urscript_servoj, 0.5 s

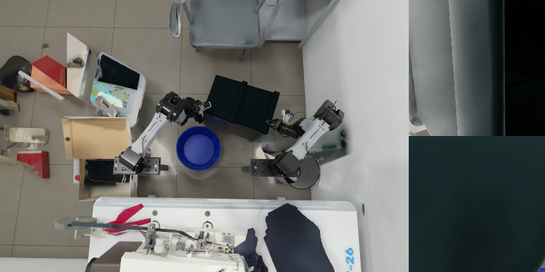R joints 149 189 91 53 29 22, -355 0 396, -28 73 -62, 92 40 5, 89. L joints 137 182 80 0 -56 -23, -282 386 419, -48 -68 -55, 20 53 -83, 23. Camera 18 -6 1705, -16 0 -99, -2 100 0
servoj([2.5998, 3.2948, 1.5902, 0.9197, 0.4984, 0.3832]) # right
rq_move(8) # right
servoj([2.3851, 3.1710, 1.3926, -0.0034, -0.9751, -0.3934]) # left
rq_move(192) # left

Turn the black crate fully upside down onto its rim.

servoj([2.5125, 3.1957, 1.5237, 0.9790, 0.4536, 0.3146]) # right
servoj([2.2795, 3.2201, 1.5953, -0.2279, -0.8891, -0.6806]) # left
rq_move(210) # left
